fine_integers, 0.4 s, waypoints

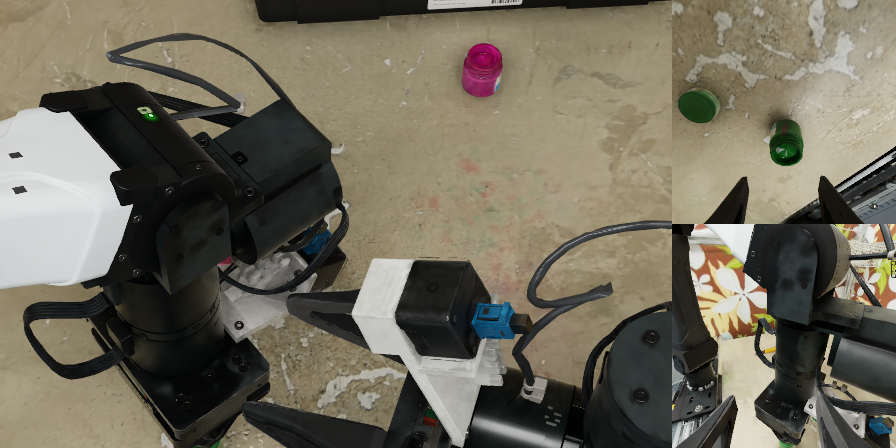R 118 19 229, 35 94 -3, 94 -35 -1, 60. L 165 91 76, -3 3 -100, -80 -60 1, 51. Camera -112 1 716, 54 -1 -84, -2 -100 0
11846,1894,22934,-14942,-10269,-14503,6003,16539,9132,7602,-27967,13936,699,5051

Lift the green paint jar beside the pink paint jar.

10642,1723,22334,-14811,-10621,-14143,5982,16364,8993,7483,-27906,14061,507,5160
